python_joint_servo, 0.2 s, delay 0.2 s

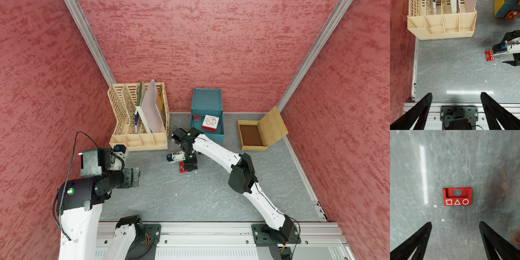R joints 50 146 142 -82 -4 -48, 314 86 59, -1 8 -100, 99 14 0, 83. L joints 10 47 66 -78 5 8, 178 323 235, 51 0 -86, 0 -100 0, 88. Camera -47 59 799, 63 -1 -78, 0 -100 1
right.servo_j([0.871, 2.551, 2.476, -1.436, -0.069, -0.836])
right.gripper.move(0.083)
left.servo_j([0.175, 0.817, 1.145, -1.359, 0.087, 0.147])
left.gripper.move(0.088)

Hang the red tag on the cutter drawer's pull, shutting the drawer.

right.servo_j([0.881, 2.592, 2.513, -1.424, -0.066, -0.822])
right.gripper.move(0.082)
left.servo_j([0.178, 0.810, 1.139, -1.362, 0.095, 0.147])
